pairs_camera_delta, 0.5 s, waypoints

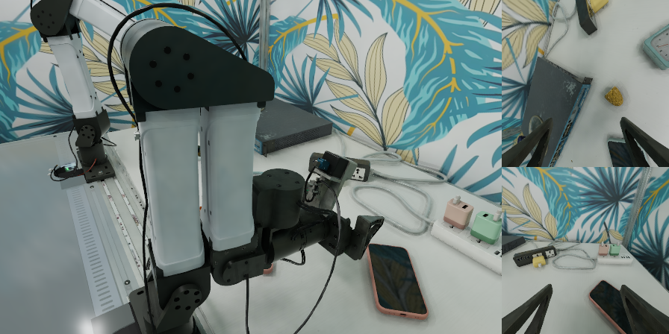R 173 68 535, 83 -20 52, 56 39 -73, 93. L -45 -128 883, 65 55 52, -42 84 -35, 91. Camera 432, 0 -88 -48

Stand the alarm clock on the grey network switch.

L: position x=+25 y=+51 z=-70 rotation rx=+9.5 ry=+10.5 rz=+38.1 grip=-3
